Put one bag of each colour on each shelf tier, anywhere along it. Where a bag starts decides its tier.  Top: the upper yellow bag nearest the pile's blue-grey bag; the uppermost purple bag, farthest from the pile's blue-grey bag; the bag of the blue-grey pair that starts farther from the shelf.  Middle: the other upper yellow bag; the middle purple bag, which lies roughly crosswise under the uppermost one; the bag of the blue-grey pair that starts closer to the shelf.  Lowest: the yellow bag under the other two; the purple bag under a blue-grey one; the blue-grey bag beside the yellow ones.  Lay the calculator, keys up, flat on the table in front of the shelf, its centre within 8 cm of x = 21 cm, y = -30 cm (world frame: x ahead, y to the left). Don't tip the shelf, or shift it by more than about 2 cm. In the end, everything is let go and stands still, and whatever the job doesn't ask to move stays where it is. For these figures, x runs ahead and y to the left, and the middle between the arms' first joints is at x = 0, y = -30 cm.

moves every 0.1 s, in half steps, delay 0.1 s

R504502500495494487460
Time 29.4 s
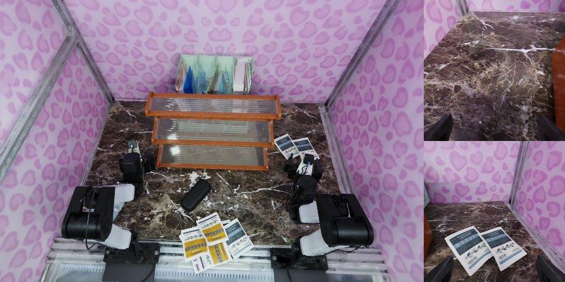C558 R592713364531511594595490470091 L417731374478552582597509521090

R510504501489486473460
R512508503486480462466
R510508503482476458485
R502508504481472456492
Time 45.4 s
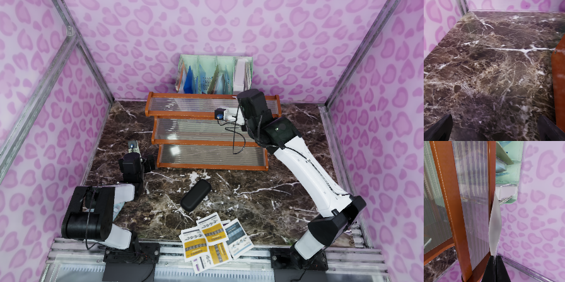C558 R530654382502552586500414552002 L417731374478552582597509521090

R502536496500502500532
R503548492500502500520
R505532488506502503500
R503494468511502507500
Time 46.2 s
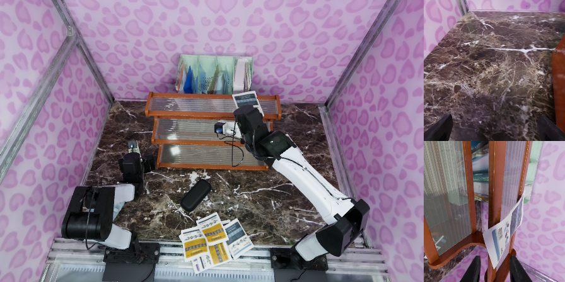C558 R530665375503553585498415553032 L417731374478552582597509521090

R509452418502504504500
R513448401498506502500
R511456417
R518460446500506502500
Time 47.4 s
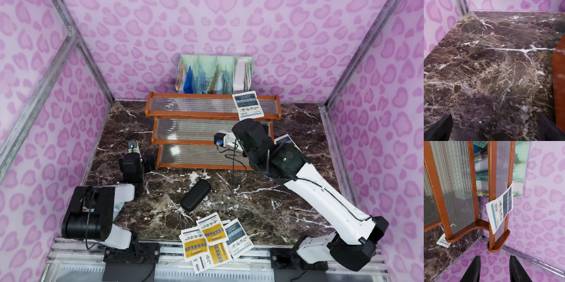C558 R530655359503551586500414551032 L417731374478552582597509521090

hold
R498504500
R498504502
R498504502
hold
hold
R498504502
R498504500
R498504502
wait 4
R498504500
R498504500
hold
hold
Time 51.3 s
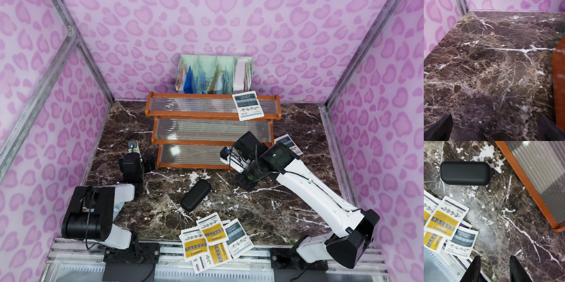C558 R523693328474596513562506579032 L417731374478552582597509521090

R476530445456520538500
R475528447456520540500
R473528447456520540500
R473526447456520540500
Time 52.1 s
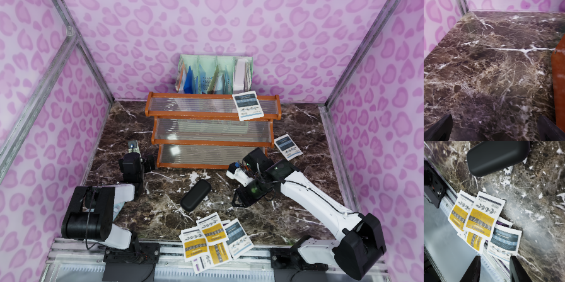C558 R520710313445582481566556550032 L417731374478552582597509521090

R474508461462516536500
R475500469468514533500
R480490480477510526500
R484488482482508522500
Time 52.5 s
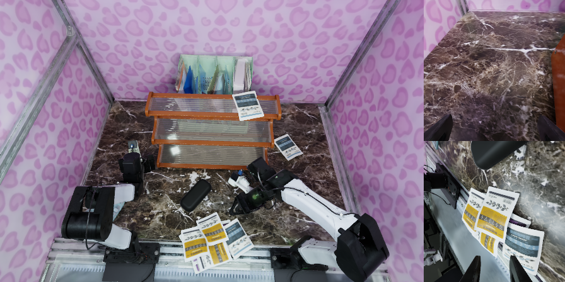C558 R518715308436572475563569536032 L417731374478552582597509521090

R486488484484506520500
R490492481482506518500
R490494481480506516500
R492494483482506516500
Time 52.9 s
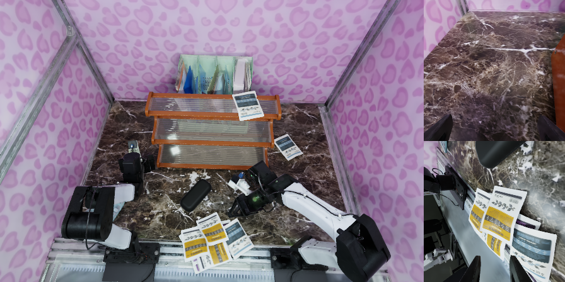C558 R516717306430566472559575528032 L417731374478552582597509521090

R492494483482506516500
R494492485484504514500
R493486489489502513500
R495484491491502511500
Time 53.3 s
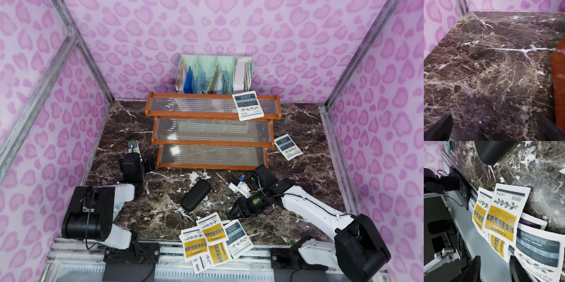C558 R516718304426561471557579523032 L417731374478552582597509521090

R497484492491500507500
R499486492491500505500
R499486492493500505500
R499486492493500505500
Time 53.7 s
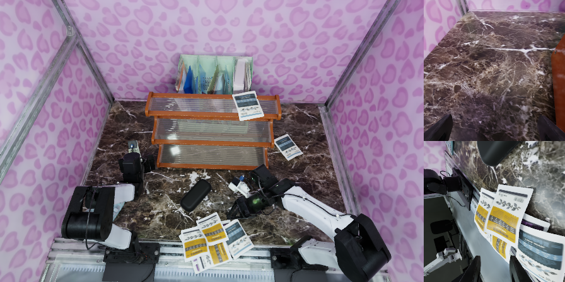C558 R515718304426560471556580523032 L417731374478552582597509521090

R499488492493500505500
R501492494496500504500
R502496496
R502498496
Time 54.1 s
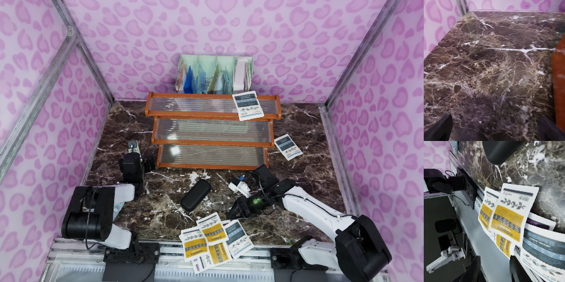C558 R515716304424557470554582521032 L417731374478552582597509521090

hold
hold
hold
hold
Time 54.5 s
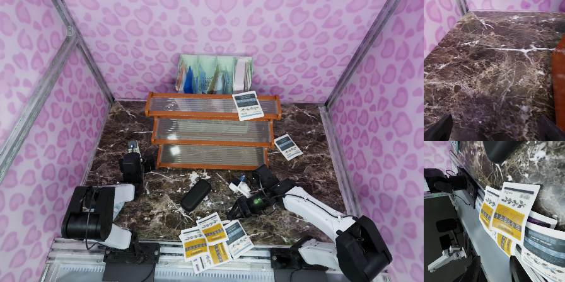C558 R515716303424557470554582520032 L417731374478552582597509521090

R493530493
R485558486
R481576486
R477576491
R474566503506500501500
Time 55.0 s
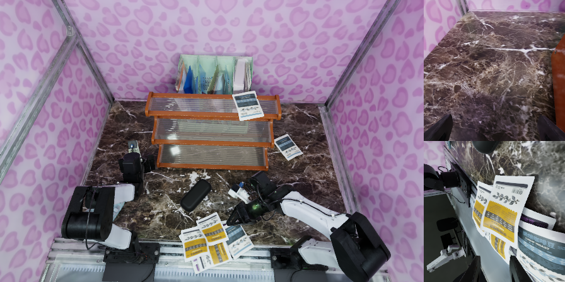C558 R515724299425557467554582517032 L417731374478552582597509521090

R475558507510502503500
R478538514510502501500
R484530514510502501500
R484526514510502501500
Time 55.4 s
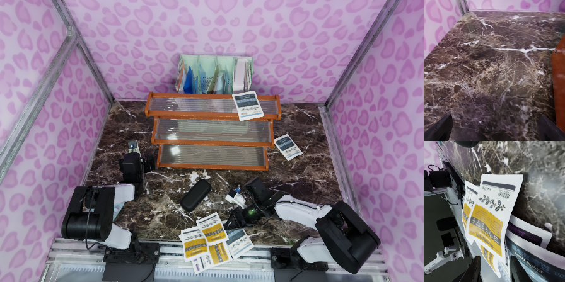C558 R513732298424556467554583517032 L417731374478552582597509521090

R481526506508502499500
R480524500506500497500
R480518502506502497500
R479514504506502497500
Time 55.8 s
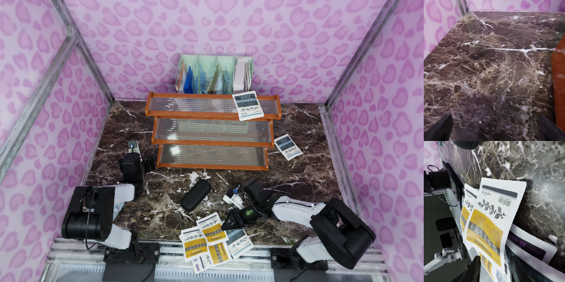C558 R510734298424556467553583519032 L417731374478552582597509521090

R480514502506504497500
R480514500504504496500
R480514500504504496500
R485514504504504496500
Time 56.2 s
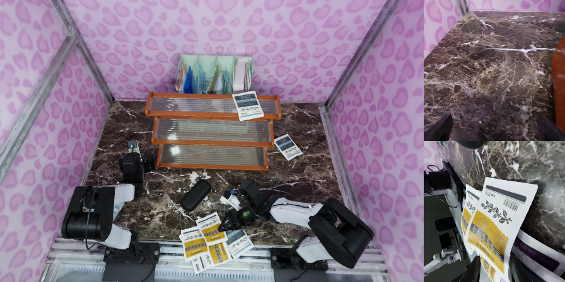C558 R507734297424556467552583519032 L417731374478552582597509521090

R491514507504504496500
R495514508504504496500
R497514506504502496500
R497514506504502496500
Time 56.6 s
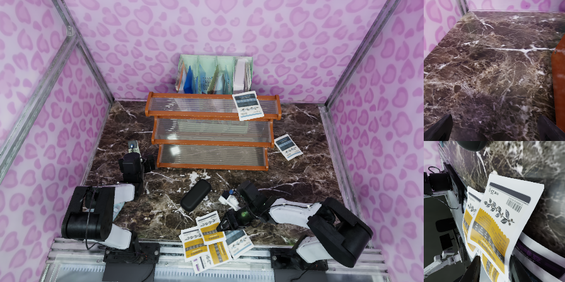C558 R506734297423556468552583519032 L417731374478552582597509521090

R500514504505502494500
R500512504
R500508502
R500504502
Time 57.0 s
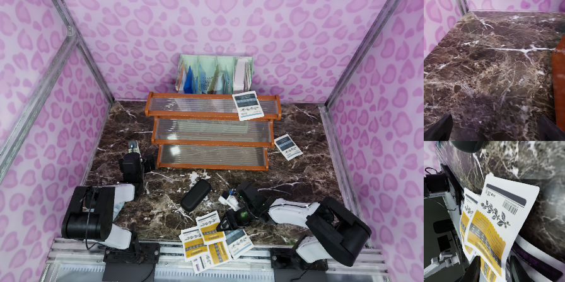C558 R506735298424557469554582520032 L417731374478552582597509521090

hold
hold
hold
R498494498498498502468
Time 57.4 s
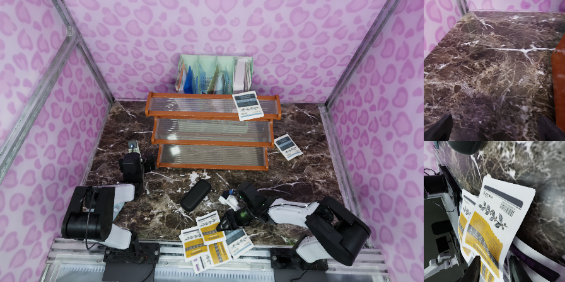C558 R506736298424558470555581520032 L417731374478552582597509521090

R496490498498500502468
R494480497498500502489
R492472495498500500495
R502436500498498504500
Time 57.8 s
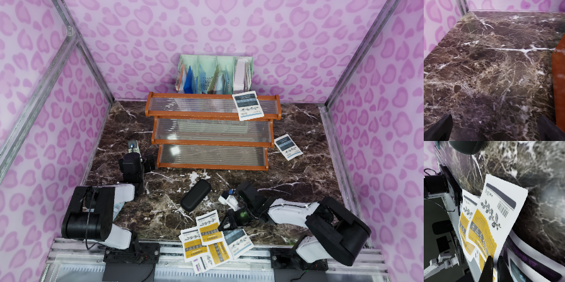C558 R506735297424558470554581520005 L417731374478552582597509521090

R509406507497500506500
R515382512497500510497
R523376507495498512497
R521418494491496507497
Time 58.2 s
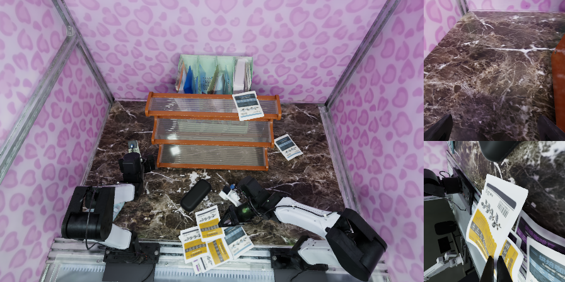C558 R507720300422556472552583521004 L417731374478552582597509521090

R518456486490494503498
R512484483490494501498
R505484490494494501498
R500480498497496506498
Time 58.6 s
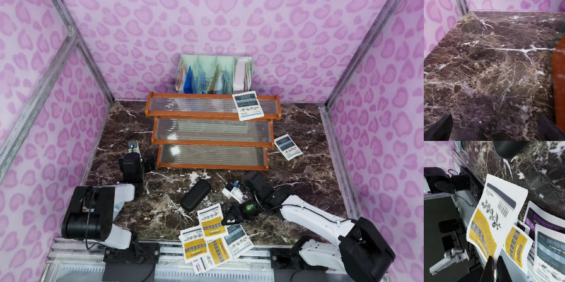C558 R509717299423556470552583518004 L417731374478552582597509521090

R498478500499496506498
R498480502501498506498
R498486502
R500492502
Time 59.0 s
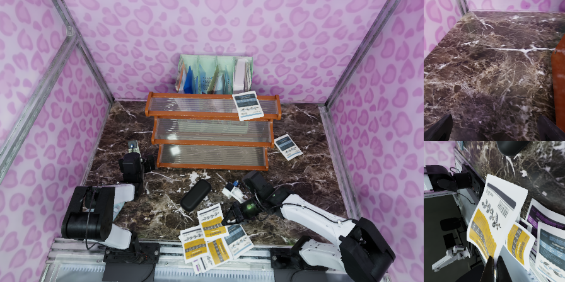C558 R509715298422554468551584518003 L417731374478552582597509521090

R500494502
R498494502
R498496502
hold
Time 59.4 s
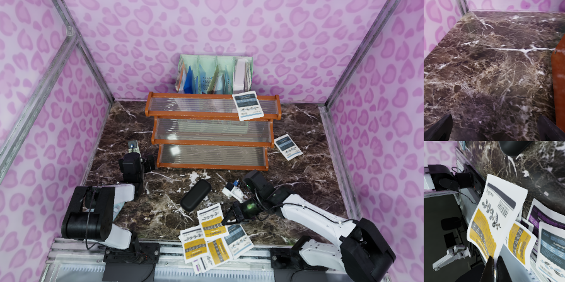C558 R509715298422554468550584519003 L417731374478552582597509521090

hold
hold
R496478520500516500498
R496456540500532500498
R494438560500546498498
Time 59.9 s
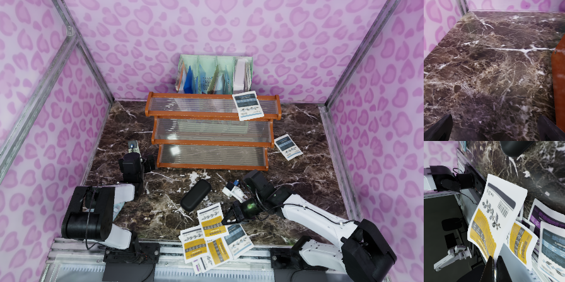C558 R508712299420553471550585516003 L417731374478552582597509521090

R492434572500554496498
R492442576497558494498
R496448578495560491498
R495448580495562491498
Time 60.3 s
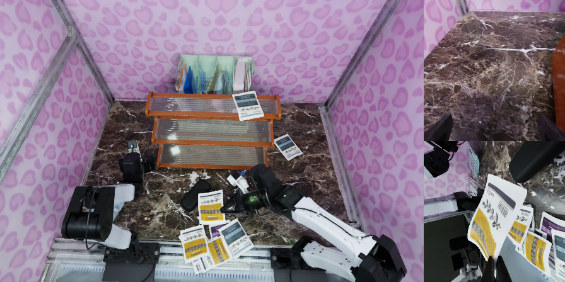C558 R507701307416552488552585507003 L417731374478552582597509521090

R495444580497562494498
R497442580497564494498
R498442576497562494498
R500444576495564493498
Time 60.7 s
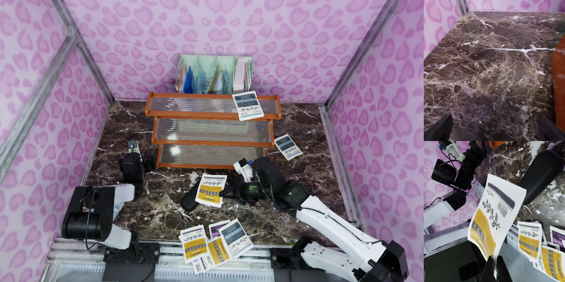C558 R506690318416553511553585492004 L417731374478552582597509521090

R502448579495564493498
R503456581493566491498
R505460581493566491498
R507458581495566491498
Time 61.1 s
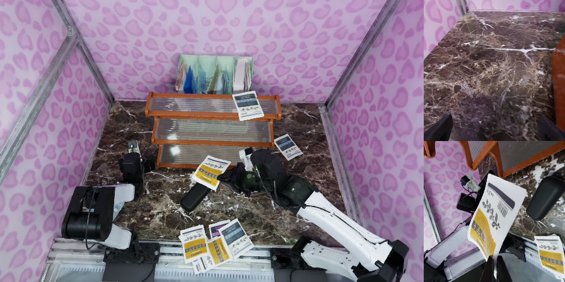C558 R504678327422553532549585478004 L417731374478552582597509521090

R510456579495566491498
R510456579495566491498
R512456580495568491498
R514458578495568491498
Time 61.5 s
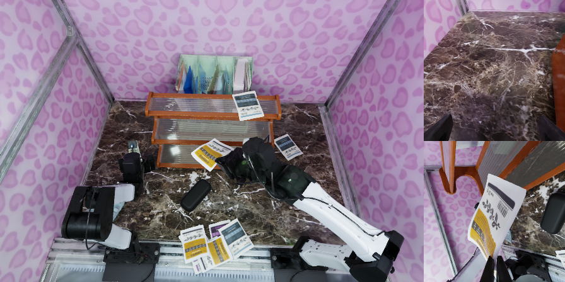C558 R502665339435555553540584463004 L417731374478552582597509521090

R516460576495568489498
R518464576495568489498
R518468574497568490498
R518480576497566488498
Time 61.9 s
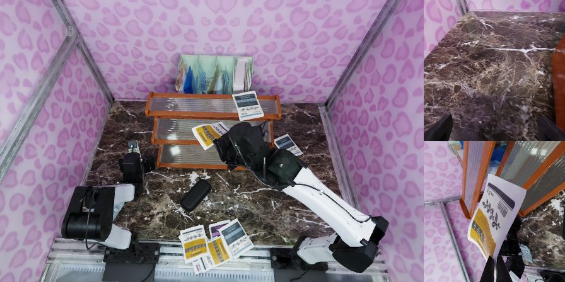C558 R501654350451555568528583452004 L417731374478552582597509521090

R518490578495564487498
R517506586495548487498
R514518592495534487498
R517526582497522488498
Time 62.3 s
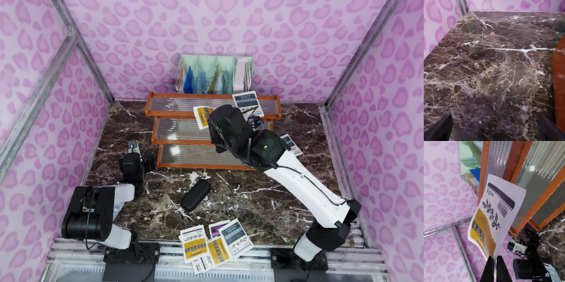C558 R499649360465556575519583447004 L417731374478552582597509521090

R511528586499516488498
R501532583499510490498
R494532580499506490498
R492538572499504490498
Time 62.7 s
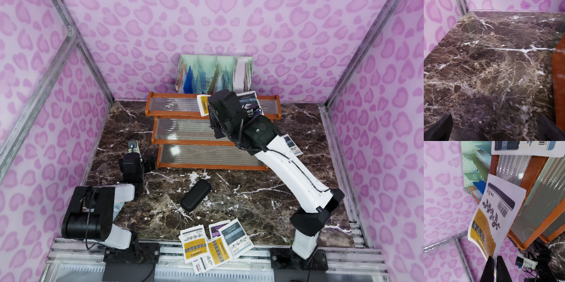C558 R499650374471557577516582445004 L417731374478552582597509521090

R492540557497502490498
R493538548499502490498
R496532542499502492498
R499530532499504492498
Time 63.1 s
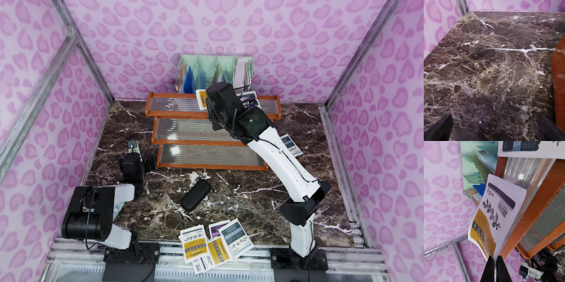C558 R498653380472558577517582445003 L417731374478552582597509521090

R499528530501504494498
R499530526499504494498
R499534528499504494498
R499538532499506492498
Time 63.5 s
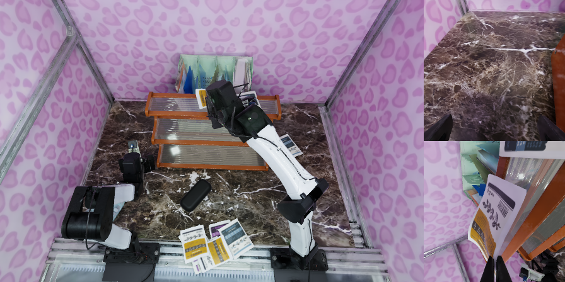C558 R498654382471558576518581445003 L417731374478552582597509521090

R496538534501506492498
R497536532501504494498
R499528528503504494498
R501528524501506494498
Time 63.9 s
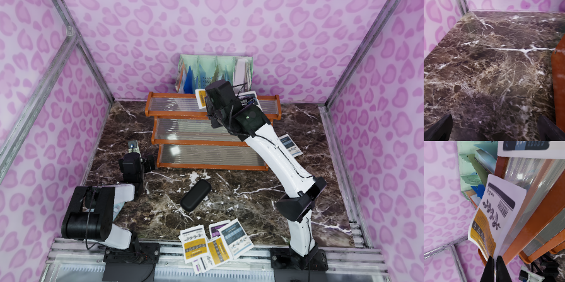C558 R497656384471558576518581445003 L417731374478552582597509521090

R502528520501506494498
R500526520501506494498
R500528518501506494498
R502526518501506492498
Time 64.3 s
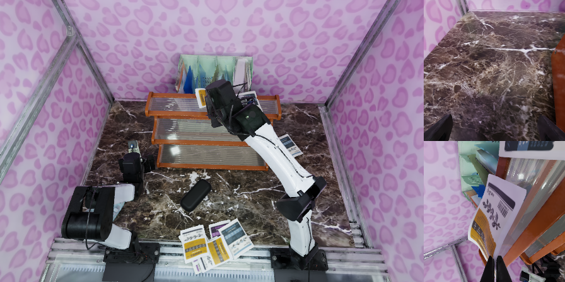C558 R497656385471558576518582445003 L417731374478552582597509521090

R502526516499506492498
R504518515501504494498
R505508509
R508496505
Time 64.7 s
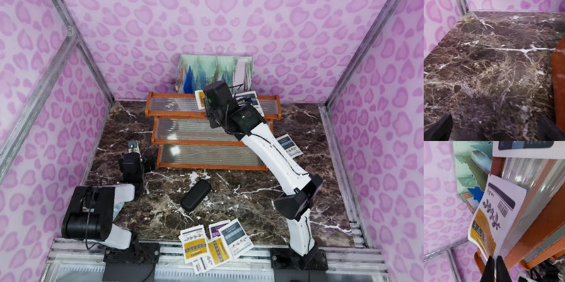C558 R497661387474560576519580444003 L417731374478552582597509521090

R506492501
R504490498
R502492496
R502494496
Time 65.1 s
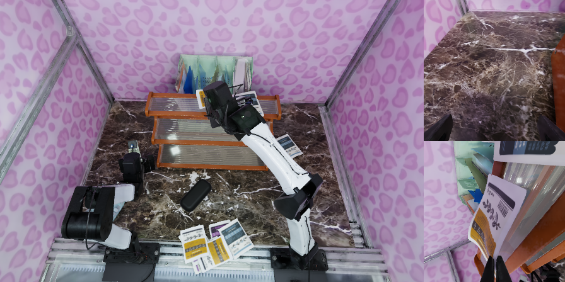C558 R497661387475559577520581444003 L417731374478552582597509521090

R502494496
R502494496
R502492496
R500492496
R502492496
R502492496
R500492496
R500494498
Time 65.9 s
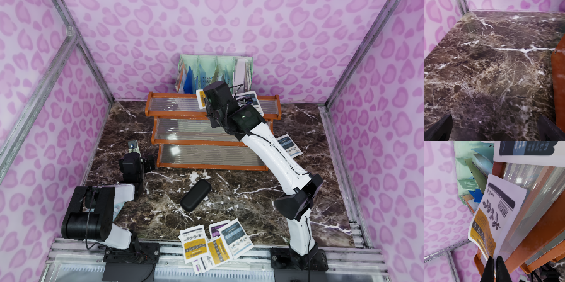C558 R498660387475559577519581444003 L417731374478552582597509521090

hold
hold
hold
R498518496500500500532
R501534492500500500532
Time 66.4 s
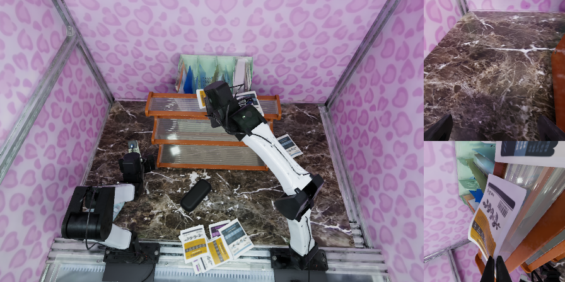C558 R498660387475559577519581445013 L417731374478552582597509521090

R503532472500500500521
R502510458
R504480442506502505500
R501464432505502507500
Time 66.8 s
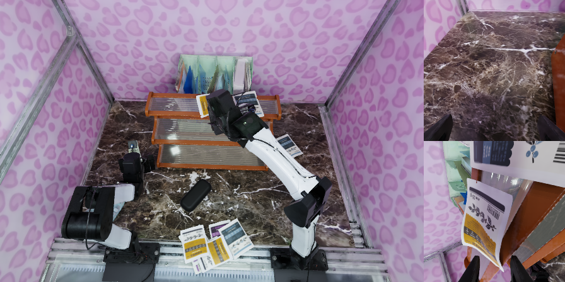C558 R501665381476561576521579443034 L417731374478552582597509521090

R498468443504502504500
R507468432
R513472417496504498500
R511488431494504495500
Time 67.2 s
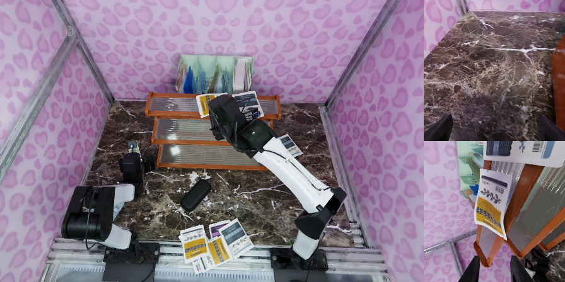C558 R501655371473556578518583447034 L417731374478552582597509521090

R511500457494504495500
R509518487492506495500
R502530498493504493500
R498528500493504493500
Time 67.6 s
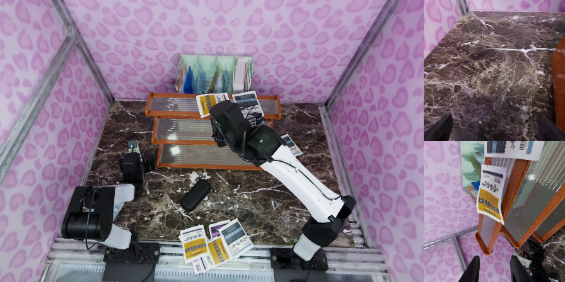C558 R502652365472556578518583447034 L417731374478552582597509521090

R498526500495504493500
R498524502494504495500
R496522504
R494518501
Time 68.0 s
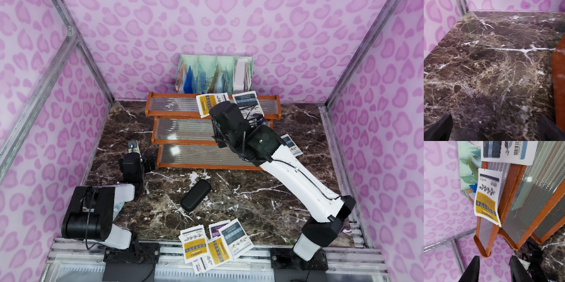C558 R503653365475557578518582445034 L417731374478552582597509521090

R494514501
R496508500
R496502498
hold
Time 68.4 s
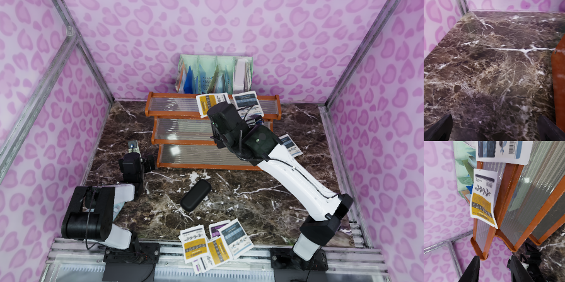C558 R502655365476559577518581444034 L417731374478552582597509521090

hold
hold
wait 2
R524516499500498500500
R549532495500496500500
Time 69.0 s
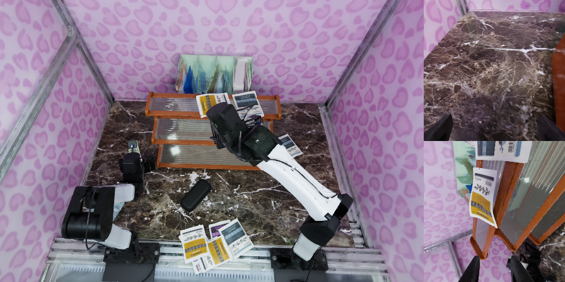C558 R502656365476559577519581444034 L417731374478552582597509521090

R571540492502494500500
R557498496509494509500
R549480497513492513500
R546488499512488515500
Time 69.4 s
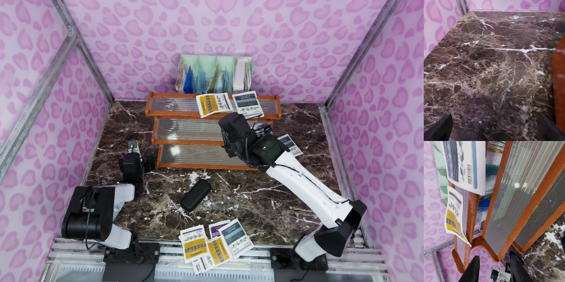C558 R513666363478563575522578441034 L417731374478552582597509521090

R561514496509488511500
R544504499509490509500
R539496496511488511500
R540500498511486511500
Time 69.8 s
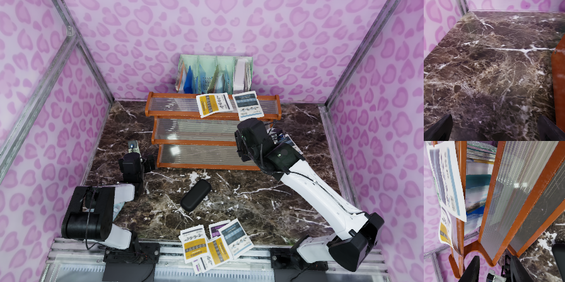C558 R522672362477563574522578441034 L417731374478552582597509521090

R561516494509488509500
R543500496509488509500
R536498498511486509500
R538504500511484509500
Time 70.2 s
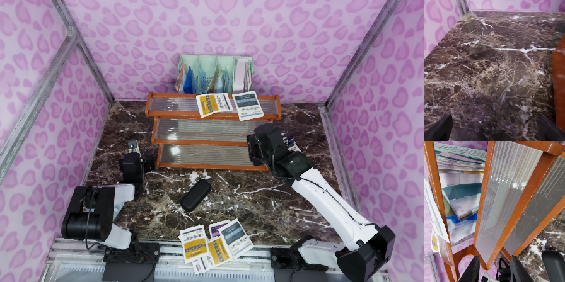C558 R532678361475563574522578441034 L417731374478552582597509521090

R559520498511486507500
R538504498511486507500
R534500502513484507500
R536500506513482507500
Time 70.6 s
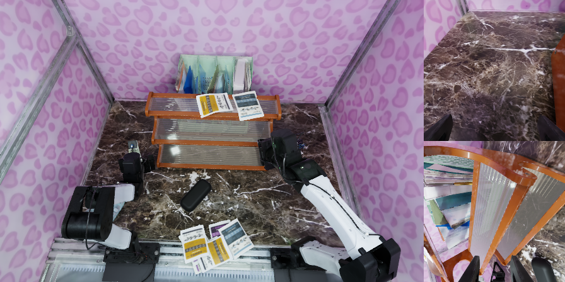C558 R542685361475564573522577440034 L417731374478552582597509521090

R556516506511484507500
R536504502512486505500
R530502505515482506500
R533504510515482506500
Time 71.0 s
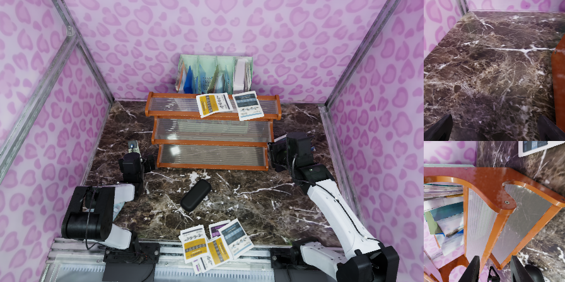C558 R552692361472564572523577440034 L417731374478552582597509521090

R553516514515484506500
R535502510515484506500
R529502513515480506500
R534506520516480504500
